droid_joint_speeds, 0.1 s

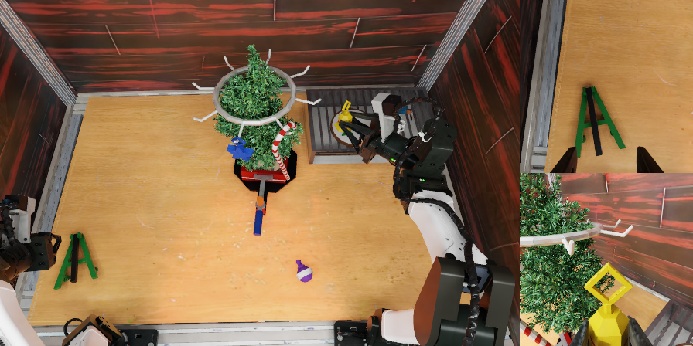R joints -6 87 54 26 -58 -2, 425 -237 294, 67 74 -7, 74 -67 -8, 29. L joints 47 55 54 -62 23 36, 199 413 207, 57 4 -82, 7 -100 0, 42. Camera -20 -46 924, 46 0 -89, -2 -100 -2

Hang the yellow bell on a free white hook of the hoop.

[0.10, 0.02, 0.03, -0.04, 0.08, -0.02, 1.00, 0.00, 0.00, 0.00, 0.00, 0.00, 0.00, 0.55]
